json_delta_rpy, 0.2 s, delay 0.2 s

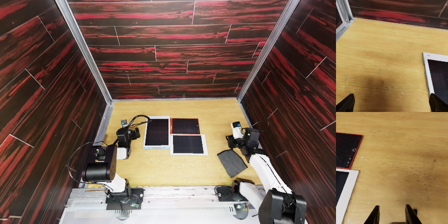R 293 -322 127, 74 10 -67, 12 -99 -2, 34. L 388 324 88, 90 8 -43, 12 -99 7, 95. Camera -123 62 901, 63 0 -78, -1 -100 -1

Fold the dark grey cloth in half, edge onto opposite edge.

{"right": {"position": {"x": -23.4, "y": 0.9, "z": -4.5}, "rotation": {"roll": -1.7, "pitch": 7.1, "yaw": 1.6}, "grip": 0.35}}
